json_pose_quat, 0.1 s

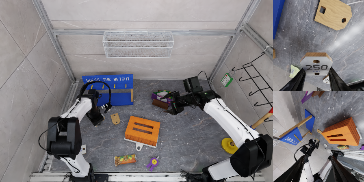R 327 -93 240, 26 70 -66, -74 -29 -60, 64. L 319 306 73, 6 4 -100, -74 -67 -7, 51. Camera -121 65 891, 64 -1 -77, -1 -100 1
{"right": {"position": [0.327, -0.093, 0.240], "rotation": [0.407, -0.801, 0.436, 0.057], "gripper": 0.064}, "left": {"position": [0.319, 0.306, 0.073], "rotation": [0.031, -0.912, 0.408, -0.021], "gripper": 0.051}}

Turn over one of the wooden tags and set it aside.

{"right": {"gripper": 0.065}, "left": {"position": [0.299, 0.333, 0.042], "rotation": [0.045, -0.910, 0.401, 0.095], "gripper": 0.010}}
